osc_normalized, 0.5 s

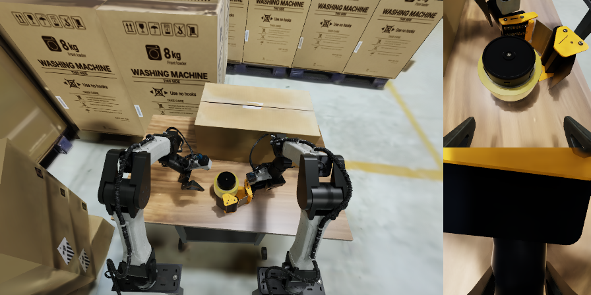R 342 -179 29, -9 25 -96, 94 33 -1, 46. L 329 71 90, -12 -76 -64, -99 14 2, 94. Camera -82 6 806, 62 0 -78, 3 -100 2

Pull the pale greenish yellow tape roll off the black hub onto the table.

[0.003, 0.001, 0.001, 0.003, -0.003, 0.001, 0.24, 0.038, -0.049, -0.058, 0.012, -0.015, -0.008, -1.00]
